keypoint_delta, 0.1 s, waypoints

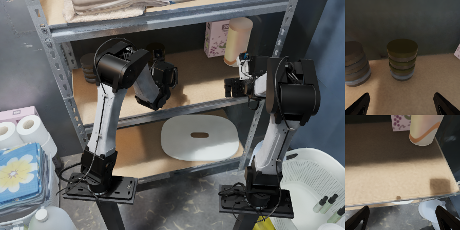R 245 739 819, -12 63 77, 99 0 15, 94. L -56 737 909, -12 23 97, 99 0 12, 91. Camera 823, 0 74 67, 100 0 0

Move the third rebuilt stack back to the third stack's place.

R501500501494499498502500500 L500499498495502499504500501
